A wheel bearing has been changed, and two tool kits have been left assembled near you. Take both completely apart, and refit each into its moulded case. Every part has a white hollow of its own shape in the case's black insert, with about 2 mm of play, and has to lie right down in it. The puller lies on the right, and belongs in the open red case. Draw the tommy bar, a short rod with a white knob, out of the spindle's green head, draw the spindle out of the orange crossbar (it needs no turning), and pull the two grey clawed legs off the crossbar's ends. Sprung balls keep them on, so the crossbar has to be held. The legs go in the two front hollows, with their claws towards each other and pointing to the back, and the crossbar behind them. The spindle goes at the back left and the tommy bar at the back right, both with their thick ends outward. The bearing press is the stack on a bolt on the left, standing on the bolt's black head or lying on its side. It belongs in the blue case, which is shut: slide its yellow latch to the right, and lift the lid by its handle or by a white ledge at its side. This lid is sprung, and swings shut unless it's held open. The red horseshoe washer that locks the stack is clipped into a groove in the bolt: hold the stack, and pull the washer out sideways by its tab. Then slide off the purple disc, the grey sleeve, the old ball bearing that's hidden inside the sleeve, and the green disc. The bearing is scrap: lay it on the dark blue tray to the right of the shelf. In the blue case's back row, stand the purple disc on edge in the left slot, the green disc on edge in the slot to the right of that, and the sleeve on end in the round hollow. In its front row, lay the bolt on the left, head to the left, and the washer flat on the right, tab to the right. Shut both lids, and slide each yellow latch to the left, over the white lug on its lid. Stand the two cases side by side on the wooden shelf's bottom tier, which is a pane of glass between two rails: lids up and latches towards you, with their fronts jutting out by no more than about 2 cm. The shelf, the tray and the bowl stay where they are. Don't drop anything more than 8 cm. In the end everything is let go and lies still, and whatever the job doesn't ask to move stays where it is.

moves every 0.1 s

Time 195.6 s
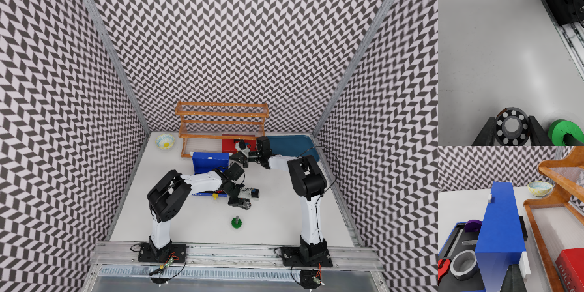C550 R513700395404525513513500599000 L535715335563574475469494405035

L522534528506496493490
L516530521505497494490
L510517514504498494490
L507510510503499495490
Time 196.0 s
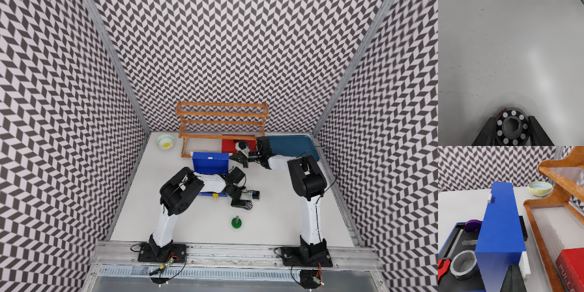C550 R513700395404525513513500599000 L538726339564573478471496404035

L505503508502499496490
L504501506502499497490
L502501505
L501501504
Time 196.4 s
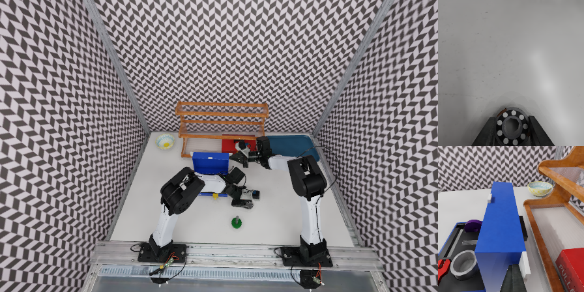C550 R513700395404525513513500599000 L539727340566572479471499404035

L501501504
L501501503
L501501503
L500501502
